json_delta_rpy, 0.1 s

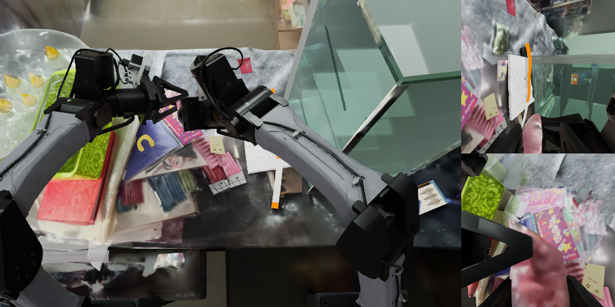R 426 70 188, 42 53 -74, 31 -85 -43, 53. L 459 98 201, 33 -84 -43, 4 -44 90, 40. Camera 74 -8 773, 40 -1 -92, -3 -100 0

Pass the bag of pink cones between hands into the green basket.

{"right": {"grip": 0.33}, "left": {"position": {"x": -0.1, "y": 0.5, "z": -1.2}, "rotation": {"roll": 0.2, "pitch": 0.2, "yaw": 0.1}, "grip": 0.38}}
